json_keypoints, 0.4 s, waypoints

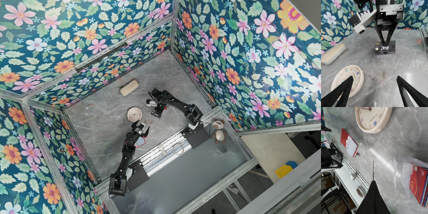R 258 -117 125, -21 51 -83, 46 -70 -55, 1. L 238 23 136, 42 -82 -39, -90 -41 -12, 95. Camera 51 -19 1388, 18 -12 -98, -54 -84 0
{"right": {"points": [283.3, -178.9, 225.2, 253.4, -110.3, 130.8, 262.9, -124.7, 119.6]}, "left": {"points": [187.3, 120.9, 182.8, 186.4, -0.6, 128.9, 290.0, 46.2, 143.2]}}

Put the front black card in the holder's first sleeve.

{"right": {"points": [254.0, -137.6, 202.2, 233.2, -44.1, 129.3, 239.0, -56.3, 114.6]}, "left": {"points": [181.0, 190.3, 183.3, 144.2, 87.2, 107.7, 257.7, 104.1, 117.1]}}
